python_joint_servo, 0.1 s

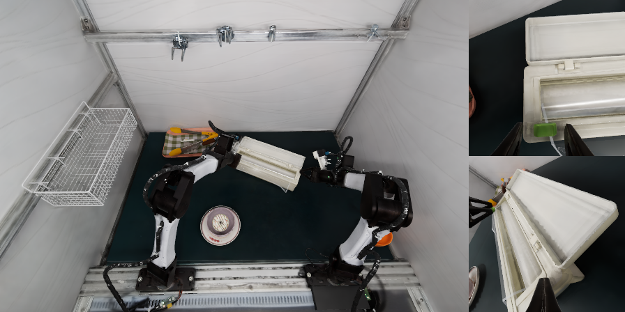R joints -14 105 52 -2 -56 -4, 409 -269 89, 53 71 -46, 38 -68 -63, 0. L joints -27 120 87 -11 2 7, 499 46 98, 60 -36 -71, -55 -83 -5, 43. Camera -115 65 880, 62 -2 -78, -2 -100 0
right.servo_j([-0.252, 1.830, 0.916, -0.030, -0.982, -0.076])
right.gripper.move(0.000)
left.servo_j([-0.464, 2.086, 1.517, -0.194, 0.040, 0.122])
left.gripper.move(0.043)

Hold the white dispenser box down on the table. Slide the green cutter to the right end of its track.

right.servo_j([-0.239, 1.833, 0.887, -0.015, -0.958, -0.064])
left.servo_j([-0.466, 2.089, 1.489, -0.168, 0.037, 0.123])
left.gripper.move(0.042)
